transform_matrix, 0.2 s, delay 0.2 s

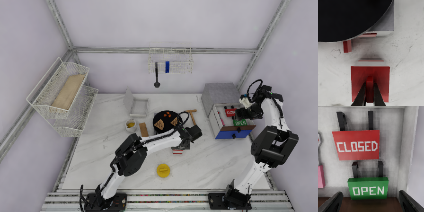R 396 -450 170, 27 0 -96, 9 -100 3, 86. L 274 -70 71, 35 -1 -94, -3 -100 0, 9. Camera -126 54 890, 65 -1 -76, 0 -100 1
right matrix: 0.960 0.086 0.265 0.396 0.090 -0.996 -0.004 -0.450 0.264 0.027 -0.964 0.170; gripper: 0.086
left matrix: 0.937 -0.029 0.349 0.274 -0.028 -1.000 -0.006 -0.070 0.349 -0.004 -0.937 0.071; gripper: 0.009

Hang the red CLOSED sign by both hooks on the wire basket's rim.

right matrix: 0.966 0.062 0.252 0.428 0.061 -0.998 0.013 -0.429 0.253 0.002 -0.968 0.181; gripper: 0.087
left matrix: 0.938 -0.025 0.345 0.275 -0.024 -1.000 -0.008 -0.070 0.345 -0.001 -0.939 0.063; gripper: 0.001
